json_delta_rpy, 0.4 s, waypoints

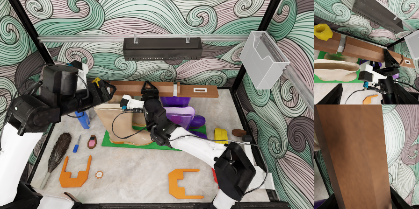R 416 -4 344, 98 18 4, -1 -14 99, 68. L 298 130 445, 75 -39 -53, -6 -85 53, 78. Camera -127 -56 888, 64 1 -77, 0 -100 -1

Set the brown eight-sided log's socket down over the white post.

{"right": {"position": {"x": 0.0, "y": 0.0, "z": -3.3}, "grip": 0.30}, "left": {"position": {"x": 0.1, "y": 0.0, "z": 0.0}}}
